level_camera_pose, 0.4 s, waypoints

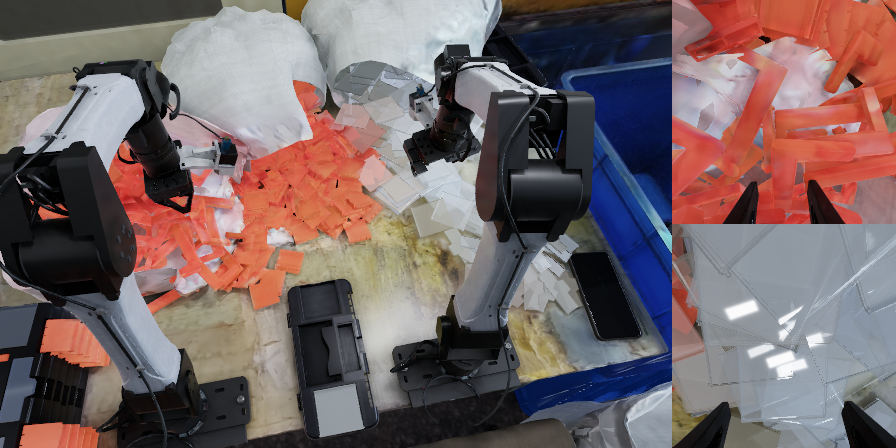R 190 672 519, -1 99 13, 93 -4 36, 81. L -271 633 412, 4 100 -8, 31 -8 -95, 37. Camera 739, 0 87 50, 100 0 0
R547668380499599513593496536081 L432658353504600492531492405037

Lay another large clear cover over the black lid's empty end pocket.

R547672378499599512593497536082 L433661353504600493531493405036
